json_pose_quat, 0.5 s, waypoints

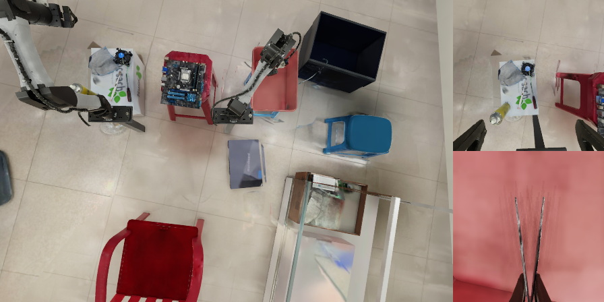R 314 -534 -156, -1 1 -100, -95 -32 1, 11. L 279 349 324, 49 -1 -87, -4 -100 -1, 93. Camera -250 -202 1093, 6 -7 -100, 0 -100 7
{"right": {"position": [0.314, -0.534, -0.156], "rotation": [0.002, -0.813, 0.582, 0.009], "gripper": 0.011}, "left": {"position": [0.279, 0.349, 0.324], "rotation": [0.002, 0.967, -0.018, 0.253], "gripper": 0.093}}

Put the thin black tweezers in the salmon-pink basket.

{"right": {"position": [0.316, -0.538, -0.160], "rotation": [0.001, -0.811, 0.585, 0.004], "gripper": 0.004}}
